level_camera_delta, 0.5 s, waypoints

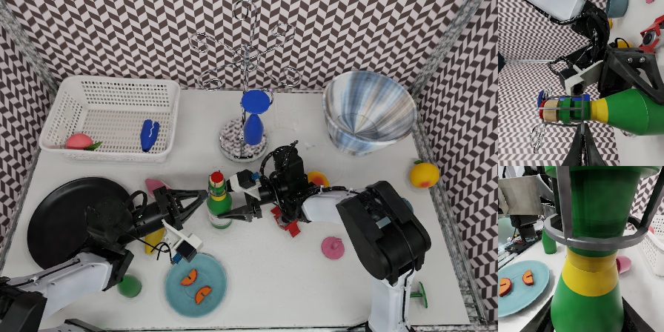R -42 748 319, -97 14 -21, -21 -4 98, 60. L -79 665 299, 89 1 46, 0 100 -2, 3. Camera 851, 3 87 49, 100 -3 0

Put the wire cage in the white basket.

R500500500500500500460 L500502499415500456497
